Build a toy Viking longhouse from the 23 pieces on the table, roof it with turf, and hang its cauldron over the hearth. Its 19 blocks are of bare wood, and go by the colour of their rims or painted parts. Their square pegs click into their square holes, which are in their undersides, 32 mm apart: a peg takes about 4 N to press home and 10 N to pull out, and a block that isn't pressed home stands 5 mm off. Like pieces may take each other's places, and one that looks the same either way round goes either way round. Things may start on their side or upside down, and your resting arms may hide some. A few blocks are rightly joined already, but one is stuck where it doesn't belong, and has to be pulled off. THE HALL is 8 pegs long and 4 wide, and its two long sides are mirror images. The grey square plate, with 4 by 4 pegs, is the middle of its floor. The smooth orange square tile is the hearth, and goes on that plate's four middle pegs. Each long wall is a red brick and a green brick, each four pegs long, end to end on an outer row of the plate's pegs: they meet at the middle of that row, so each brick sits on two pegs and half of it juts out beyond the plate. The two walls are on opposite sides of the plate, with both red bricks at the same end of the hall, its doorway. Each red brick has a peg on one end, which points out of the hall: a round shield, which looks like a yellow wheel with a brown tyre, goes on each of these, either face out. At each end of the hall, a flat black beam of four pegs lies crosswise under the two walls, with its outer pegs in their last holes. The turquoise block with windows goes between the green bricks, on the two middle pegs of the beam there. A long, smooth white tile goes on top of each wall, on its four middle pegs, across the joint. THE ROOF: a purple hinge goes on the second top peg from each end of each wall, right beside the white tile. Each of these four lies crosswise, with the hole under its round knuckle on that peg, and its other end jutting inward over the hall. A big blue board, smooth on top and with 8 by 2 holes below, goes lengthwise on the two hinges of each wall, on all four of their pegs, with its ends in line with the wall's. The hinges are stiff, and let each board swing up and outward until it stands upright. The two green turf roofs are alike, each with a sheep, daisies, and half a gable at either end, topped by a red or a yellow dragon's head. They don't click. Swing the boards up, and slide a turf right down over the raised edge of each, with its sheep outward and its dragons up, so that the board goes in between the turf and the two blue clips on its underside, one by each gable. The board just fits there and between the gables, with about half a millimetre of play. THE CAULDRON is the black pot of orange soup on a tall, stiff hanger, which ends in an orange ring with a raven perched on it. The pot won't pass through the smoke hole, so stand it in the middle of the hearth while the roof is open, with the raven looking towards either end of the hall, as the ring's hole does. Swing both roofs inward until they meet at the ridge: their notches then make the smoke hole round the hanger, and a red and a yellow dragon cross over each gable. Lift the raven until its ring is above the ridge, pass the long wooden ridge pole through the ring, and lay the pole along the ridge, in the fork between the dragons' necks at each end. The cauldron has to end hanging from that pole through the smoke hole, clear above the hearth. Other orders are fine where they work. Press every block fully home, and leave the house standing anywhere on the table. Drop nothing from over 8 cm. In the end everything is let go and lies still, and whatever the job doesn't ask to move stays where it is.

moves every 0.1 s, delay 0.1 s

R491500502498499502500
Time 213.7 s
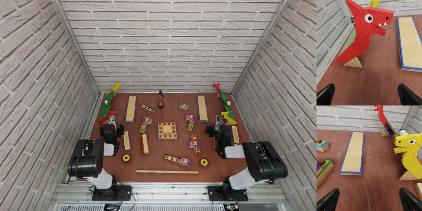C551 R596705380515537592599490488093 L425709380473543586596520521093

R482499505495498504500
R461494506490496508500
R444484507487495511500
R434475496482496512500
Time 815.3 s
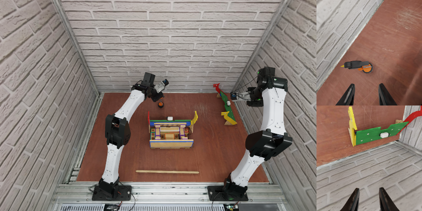C551 R633656387525589537515458590032 L504680421548570553557521420034

R536543526495515505500 L498515528500494472500
R498558512486502511500 L509507520503498481500
R473565506481491515500 L516506511503501488500
R450570495476483520500 L515503507503502493500
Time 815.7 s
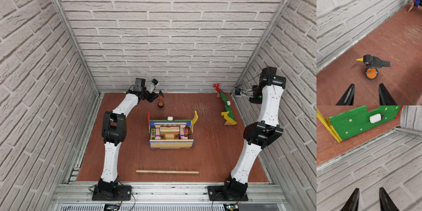C551 R645666396527591532529460587032 L498688430558559556569502427034

R437572491474478523500 L512502504503502496500
R434569488475477523500 L510502501502502498500
R438564484476478523500 L509502500
R454549484481484518500 L508503499
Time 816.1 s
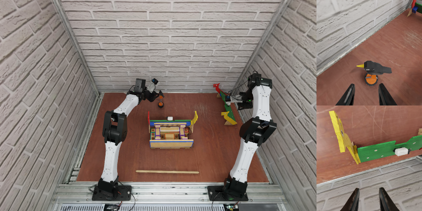C551 R630683395505599517517483597032 L500688431560556557569501427034

R467536486486488513500 L508504499
R479525488489492509500 L508503499
R485518489491495506500 L508503499
R488514491493496504500 L508503499
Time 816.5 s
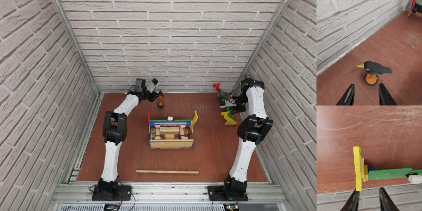C551 R622691394493599508509493599032 L500688431560556557569501427034

R489514492493497504500 L508502499
R490514491493497504500 L508502499
R490513492493497503500 L508502499
R491513492493497503500 L508502499
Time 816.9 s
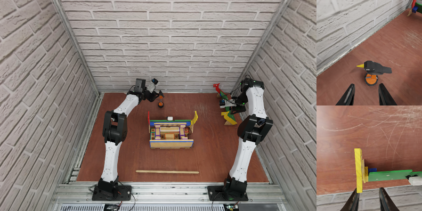C551 R622691394492599508508493599032 L500688431560556557569501427034

R491513492493497503500 L508502499
R491513492493497503500 L507502499
R491513492493498503500 L505501499
R491513492493498503500 L502501500
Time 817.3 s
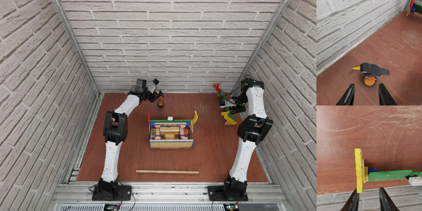C551 R622691394492599508508493599032 L502688431561555557568501426034

R491512492494498503500
R492512493494498502500
R493511493494498502500
R494509494495498502500 L499502499
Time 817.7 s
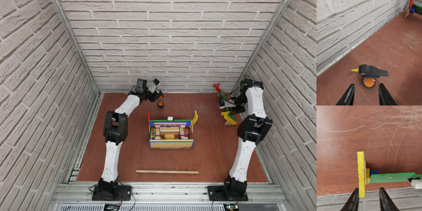C551 R621692393491599506507495600032 L502688431561555557567501426034

R494509494495498502500 L499502499
R494509494495499502500 L499502499
R494509494495499502500 L499502499
R494509494495499502500
R494509494495499502500 L499501499
R494509494495499502500
R494509494495499502500
R495509495495499502500
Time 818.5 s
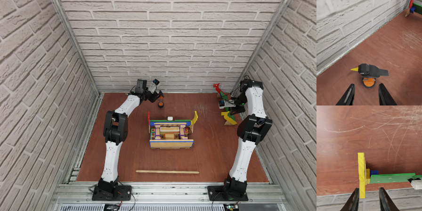C551 R621692393491599506507495600032 L502689431561555557567501426034

R496508495496499502500
R498505496497499501500
R499501496
R499500497
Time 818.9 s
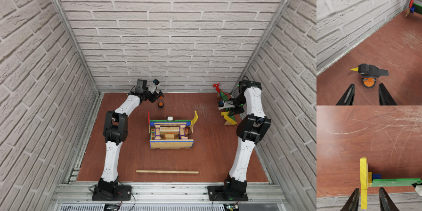C551 R620694392489599503506498600032 L502689431561555557567501426034

R499500497
R498505497 L502504501
R497511497 L505509502
R496517498 L509517505
R497514502 L511523506
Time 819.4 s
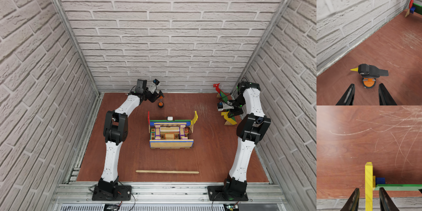C551 R619699390488599498506503600032 L503689431562555557567501426034

R499506506505499499500 L512525507
R501496508508499498500 L508519506
R503494509508500497500 L506511507
R502496507507500498500 L504506509
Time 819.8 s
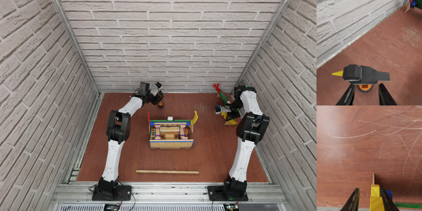C551 R617705390487599496505505600032 L506697431562556554566499425034

R502499506505500498500 L503506509
R502501505505500498500 L503508509
R503503505504500497500 L503507509
R504505505503500497500 L503503509
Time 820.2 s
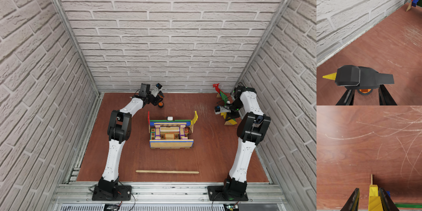C551 R616705390486599498505502600032 L507700432562556554566499425034

R506506504502500497500 L504501509
R506506503502500497500 L503497509
R507506503502500497500 L502494509503499500500
R507505502501500496500 L502493509503499500500
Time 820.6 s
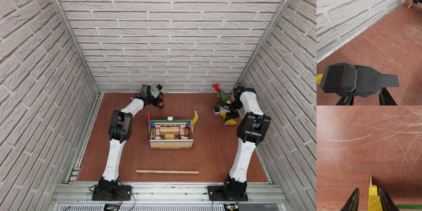C551 R616705390485599499505501600032 L507703432562557554566499425034

R508505503501500496500 L501492508503499500500
R508505502501500496500 L501494506
R508505503501500496500 L500495505
R508505503501500496500 L500496505
